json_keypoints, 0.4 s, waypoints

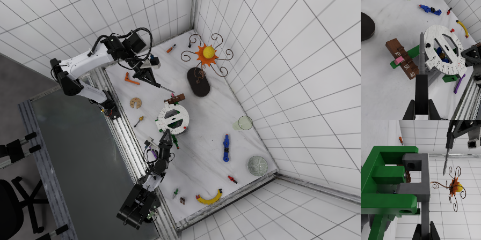R 267 -45 151, 56 83 1, -1 -1 100, 9. L 316 213 243, 30 -74 -60, -62 -63 46, 15. Camera 297 -149 976, 8 16 -98, 89 -45 0
{"right": {"points": [200.6, -144.3, 149.2, 267.6, -44.6, 136.3, 267.2, -44.8, 165.2]}, "left": {"points": [280.5, 301.4, 315.1, 305.2, 201.7, 250.7, 327.1, 223.7, 234.5]}}

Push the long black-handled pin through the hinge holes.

{"right": {"points": [200.6, -144.3, 149.2, 267.6, -44.6, 140.8, 267.2, -44.7, 160.8]}, "left": {"points": [272.9, 313.6, 304.9, 282.0, 212.1, 240.9, 299.2, 219.8, 234.2]}}
